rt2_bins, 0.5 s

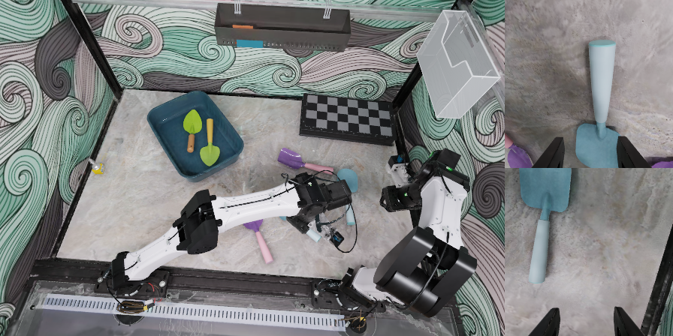R 242 -421 132, 24 5 -97, 17 -99 -1, 46. L 197 -181 81, 18 -12 -98, -73 65 -21, 44. Camera -110 -36 893, 50 2 -87, 6 -100 1

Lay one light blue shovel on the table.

0 128 128 128 128 128 128 129 130 118 94 103 150 122 130
